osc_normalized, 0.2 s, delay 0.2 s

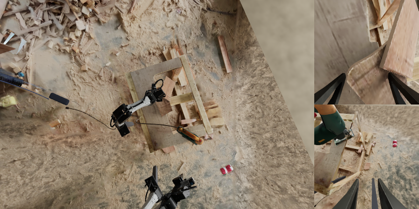R 262 -277 903, 59 11 -80, 5 -99 -10, 40. L 374 368 757, 17 17 -97, 88 -47 8, 90. Camera 280 156 2164, 6 10 -99, 88 -48 0

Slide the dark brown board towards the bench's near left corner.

[0.000, 0.000, 0.000, 0.000, 0.000, 0.000, 0.14, -0.021, -0.003, -0.002, 0.005, 0.020, 0.000, -0.92]
